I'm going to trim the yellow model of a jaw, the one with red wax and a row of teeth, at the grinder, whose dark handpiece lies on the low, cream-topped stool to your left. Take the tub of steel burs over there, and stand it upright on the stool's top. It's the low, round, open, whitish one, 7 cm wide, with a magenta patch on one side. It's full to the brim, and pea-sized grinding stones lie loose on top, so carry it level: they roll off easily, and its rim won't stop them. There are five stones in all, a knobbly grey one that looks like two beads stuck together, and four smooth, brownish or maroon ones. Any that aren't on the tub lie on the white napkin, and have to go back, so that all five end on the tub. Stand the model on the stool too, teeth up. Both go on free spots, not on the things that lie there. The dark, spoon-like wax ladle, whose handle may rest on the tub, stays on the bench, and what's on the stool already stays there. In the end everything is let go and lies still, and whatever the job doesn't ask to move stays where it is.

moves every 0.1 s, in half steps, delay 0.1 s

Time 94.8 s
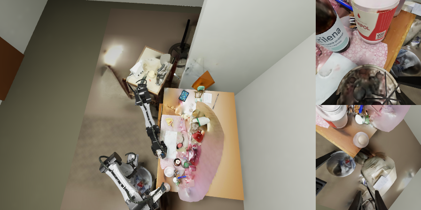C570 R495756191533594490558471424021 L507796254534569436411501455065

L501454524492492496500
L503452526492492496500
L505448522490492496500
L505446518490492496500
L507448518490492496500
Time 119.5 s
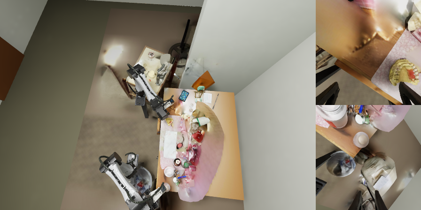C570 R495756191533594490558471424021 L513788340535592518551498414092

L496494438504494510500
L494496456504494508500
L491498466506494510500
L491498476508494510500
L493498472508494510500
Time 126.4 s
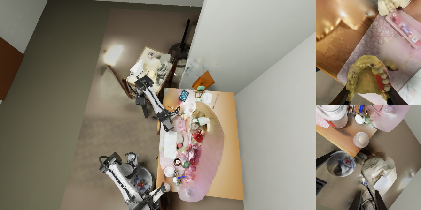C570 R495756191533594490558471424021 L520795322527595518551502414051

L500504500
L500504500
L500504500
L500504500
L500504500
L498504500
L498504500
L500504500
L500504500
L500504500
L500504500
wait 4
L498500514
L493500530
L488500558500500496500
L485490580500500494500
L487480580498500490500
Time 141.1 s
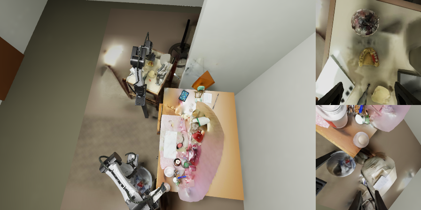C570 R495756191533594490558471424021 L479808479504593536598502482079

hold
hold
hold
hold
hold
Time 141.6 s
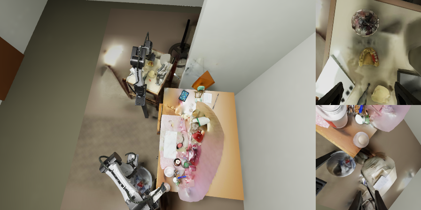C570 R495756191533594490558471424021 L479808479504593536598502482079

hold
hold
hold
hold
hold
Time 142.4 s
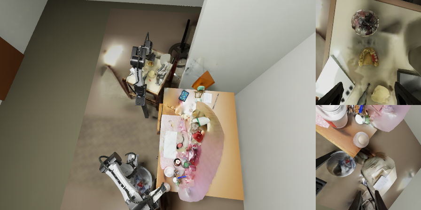C570 R495756191533594490558471424021 L479808479504593536598502482079

done
